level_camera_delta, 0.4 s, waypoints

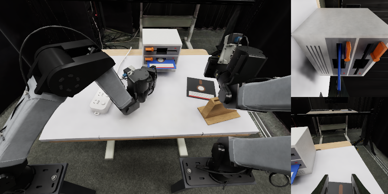R 279 306 438, 14 22 97, 99 0 -14, 39. L 47 392 492, 34 0 94, -1 -100 1, 3. Camera 465, 2 78 63, 100 -2 0

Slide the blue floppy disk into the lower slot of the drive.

R500500500500500500501 L498502514500499500497
